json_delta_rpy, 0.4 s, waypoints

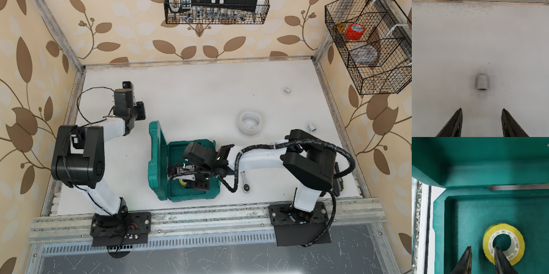R 124 74 40, -3 52 -85, 100 2 -2, 24. L 443 279 80, 75 3 -66, 4 -100 0, 44. Camera -175 31 917, 49 -3 -87, -6 -100 0

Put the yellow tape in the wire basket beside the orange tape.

{"right": {"position": {"x": 5.1, "y": 9.3, "z": -5.2}, "rotation": {"roll": 2.1, "pitch": -0.9, "yaw": -1.4}, "grip": 0.24}, "left": {"position": {"x": 0.5, "y": 0.7, "z": 0.1}, "rotation": {"roll": 0.1, "pitch": 0.0, "yaw": 0.2}, "grip": 0.47}}
